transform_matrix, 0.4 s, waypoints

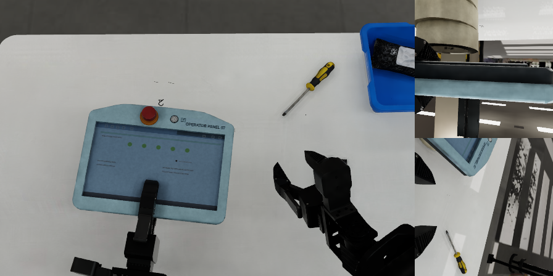R 418 -104 219, 76 31 -58, 38 -92 0, 55. L 387 167 157, 99 -12 -1, 1 0 100, 28. Camera 138 58 1154, 33 0 -94, 0 -100 0
right matrix: 0.530 0.384 0.756 0.418 0.223 -0.923 0.313 -0.104 0.818 0.002 -0.575 0.219; gripper: 0.055
left matrix: 0.124 0.006 0.992 0.387 0.992 0.000 -0.124 0.167 -0.001 1.000 -0.006 0.157; gripper: 0.028

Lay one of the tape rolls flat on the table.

right gripper: 0.054
left matrix: 0.121 0.098 0.988 0.393 0.993 -0.014 -0.121 0.222 0.002 0.995 -0.099 0.178; gripper: 0.000
